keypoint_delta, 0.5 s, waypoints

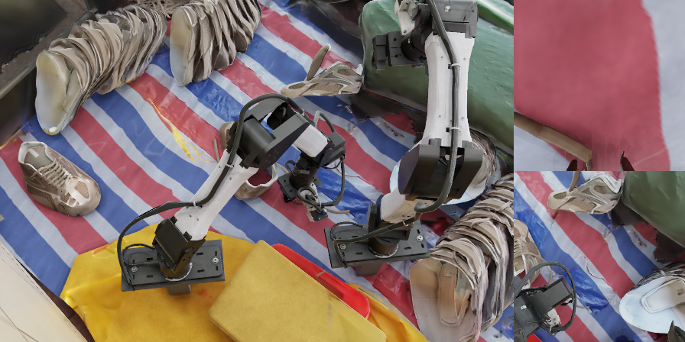R 292 772 735, -8 88 48, 99 2 12, 92. L 101 1213 657, -19 98 -1, -84 -17 -52, 25. Camera 1232, 1 85 52, 100 -1 0

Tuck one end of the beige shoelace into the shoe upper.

R500500500 L501502502497500497503501503
